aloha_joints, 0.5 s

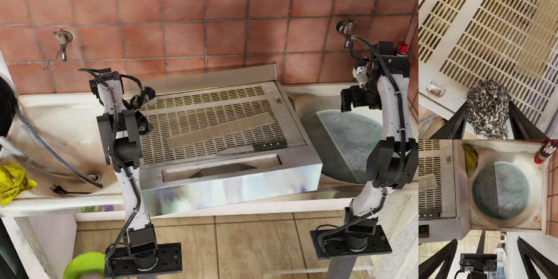R joints -13 77 98 -85 -5 -12, 270 -353 305, 46 -1 -89, 1 -100 1, 92. L joints 11 107 100 -73 27 63, 393 310 177, 23 -41 -88, -81 -58 6, 57. Camera -694 178 1149, 72 -6 -69, -10 -100 -1
[0.196, 1.874, 1.739, -1.281, 0.471, 1.098, 0.62, -0.218, 1.338, 1.707, -1.480, -0.089, -0.211, 1.00]

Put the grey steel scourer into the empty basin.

[0.243, 1.952, 2.033, -1.480, 0.478, 1.156, 0.50, -0.218, 1.338, 1.707, -1.480, -0.089, -0.211, 1.00]
